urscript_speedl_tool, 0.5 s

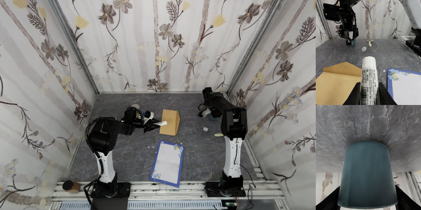R 433 828 621, 58 80 17, -20 -6 98, 71. L 2 767 476, 99 13 1, 2 0 -100, 24. Camera 900, 0 77 64, 100 0 0

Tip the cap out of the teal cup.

speedl(in_tool([0.002, 0.000, 0.001, -0.01, 0.01, 0.00]), a=5) # right
rq_move(0) # right
speedl(in_tool([0.000, 0.000, 0.000, 0.00, 0.00, 0.00]), a=5) # left
rq_move(255) # left
